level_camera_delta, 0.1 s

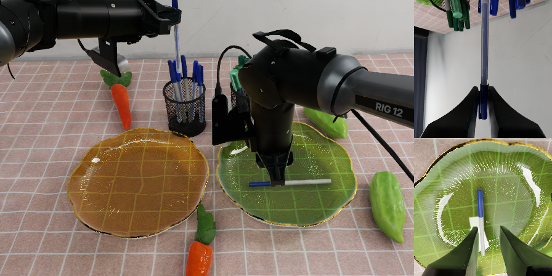R 98 444 389, 14 96 22, -1 -22 97, 24. L -67 260 554, 69 31 65, -70 8 71, 10. Camera 517, -2 70 71, 100 3 0

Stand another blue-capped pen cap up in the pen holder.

R500499496497498497501 L500492502501499496490
